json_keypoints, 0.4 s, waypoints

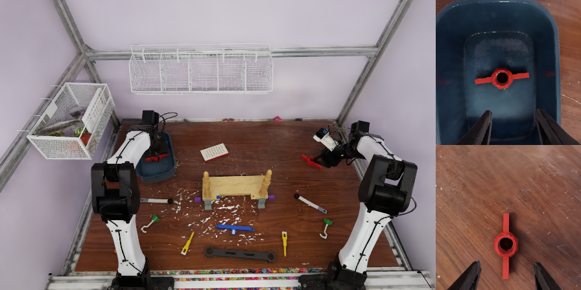R 472 -379 69, 41 40 -82, 69 -73 -1, 55. L 488 310 97, 41 7 -91, 23 -97 3, 51. Camera -121 63 886, 63 -1 -78, -1 -100 0
{"right": {"points": [422.6, -426.2, 167.6, 445.9, -351.4, 69.3, 497.7, -406.1, 68.8]}, "left": {"points": [439.2, 301.2, 206.1, 496.7, 275.0, 98.1, 480.2, 344.0, 95.9]}}

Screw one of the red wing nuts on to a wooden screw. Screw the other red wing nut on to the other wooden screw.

{"right": {"points": [421.6, -424.6, 166.2, 445.1, -349.8, 67.7, 497.1, -404.7, 67.5]}, "left": {"points": [445.3, 306.5, 191.2, 513.9, 292.4, 87.4, 489.3, 360.0, 86.8]}}
